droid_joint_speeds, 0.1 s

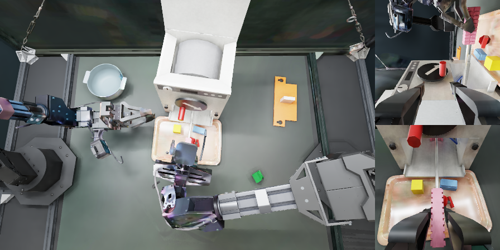R joints 11 39 -14 -46 89 122, 59 11 69, 70 -11 -71, -15 -99 1, 18. L joints 47 11 65 45 -80 83, 148 115 141, 4 -100 0, 1 0 -100, 39. Camera -5 0 703, 22 2 -98, 1 -100 -1

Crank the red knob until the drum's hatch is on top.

[-0.12, -0.06, 0.10, -0.05, -0.10, -0.04, 1.00, 0.00, 0.00, 0.00, 0.00, 0.00, 0.00, 0.28]
